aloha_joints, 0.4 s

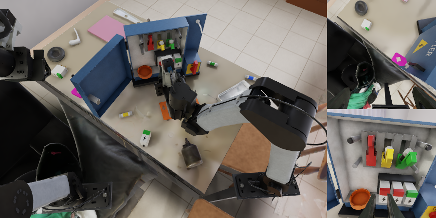R joints 53 114 50 62 42 -4, 384 13 157, 98 20 -2, 20 -98 9, 19. L joints 13 76 98 -85 5 11, 266 359 304, 46 2 -89, 2 -100 -1, 92. Camera -60 53 693, 46 -5 -88, -6 -100 2
[0.234, 1.321, 1.715, -1.487, 0.093, 0.198, 1.00, 0.925, 1.993, 0.880, 1.084, 0.726, -0.076, 0.20]

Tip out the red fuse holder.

[0.234, 1.321, 1.715, -1.487, 0.093, 0.198, 1.00, 0.954, 1.831, 1.246, 0.216, 0.731, 0.249, 0.20]
